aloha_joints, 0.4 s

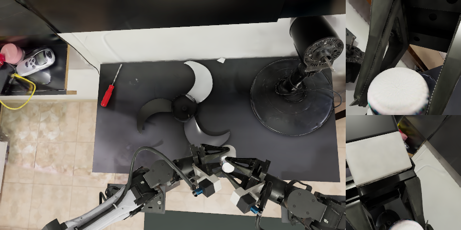R joints 65 46 28 12 0 -35, 138 -13 368, 42 90 -9, 77 -30 57, 33. L joints -54 59 26 26 21 39, 161 -10 335, 27 -96 -11, -79 -15 -59, 43. Camera 147 0 1081, 17 18 -97, 3 -98 -18
[-0.938, 1.029, 0.447, 0.456, 0.365, 0.679, 0.47, 1.127, 0.799, 0.480, 0.215, 0.000, -0.607, 0.36]

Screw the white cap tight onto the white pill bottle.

[-1.135, 1.084, 0.305, 0.790, -0.059, 0.548, 0.00, 1.399, 0.908, 0.356, 0.586, 0.568, -0.490, 0.33]
